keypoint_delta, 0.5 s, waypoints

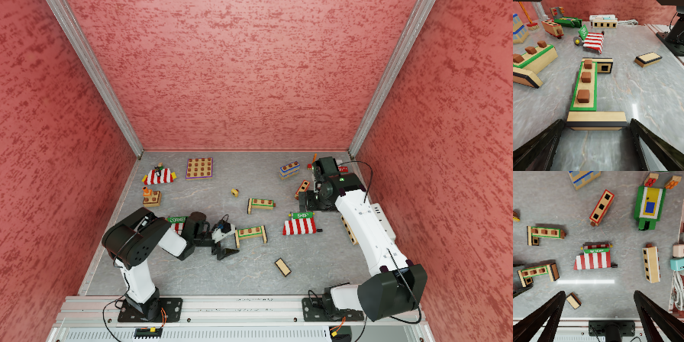R 217 694 411, 0 95 32, 100 0 1, 93. L -77 880 362, 89 44 16, 18 -1 -98, 92. Camera 893, 1 77 63, 100 -1 0

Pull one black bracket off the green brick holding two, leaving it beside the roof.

R500500500500500500500500500 L501497501494499539509497460
